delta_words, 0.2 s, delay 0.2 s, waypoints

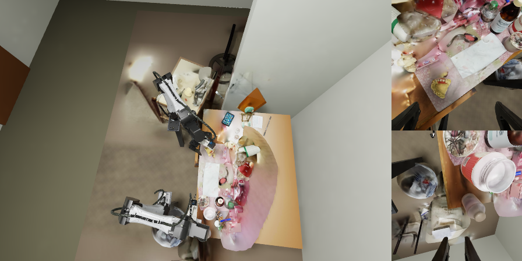R -9 1061 -144, 19 98 -10, 97 -20 -13, 21. L 54 1038 257, 45 79 -41, -62 -6 -78, 93. Camera 1236, 0 94 33, 100 0 0

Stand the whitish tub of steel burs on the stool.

R right 1 up 14 near 14 tipaway 3 cw 7 tipright 4 close 1 L left 1 down 15 near 43 tipnear 2 cw 3 tipright 3
